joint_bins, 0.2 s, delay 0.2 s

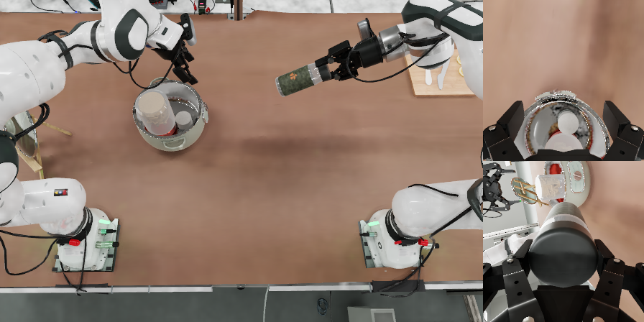R joints 6 -15 2 -139 69 106 -26, 409 -244 349, -10 89 -45, -4 -46 -89, 66. L joints 7 -11 -41 -127 -34 130 63, 428 145 321, 4 -41 -91, -98 -19 4, 88. Camera -223 -5 1148, 39 0 -92, 0 -100 0

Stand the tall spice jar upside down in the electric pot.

128 150 125 136 150 108 114 76 118 134 139 132 104 132 128 255
